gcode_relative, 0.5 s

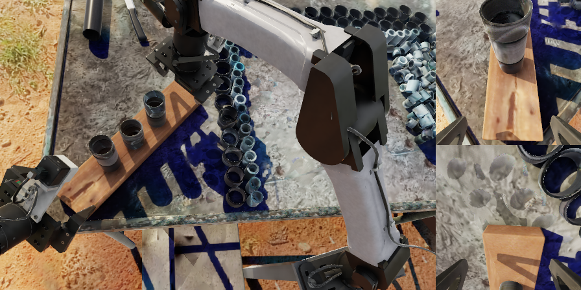R 433 -82 57, 8 5 -100, -79 -60 -9, 92. L 253 159 58, 48 -55 -68, -80 -60 -8, 92. Camera 79 12 605, 34 -22 -91, -26 -96 13

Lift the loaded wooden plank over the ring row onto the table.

T1 G91 G1 X-0.6 Y1.5 Z-12.8 A-0.6 B1.2 C0.0 S92.0
T2 G91 G1 X-0.1 Y-4.2 Z-12.2 A0.8 B2.9 C-0.8 S92.0
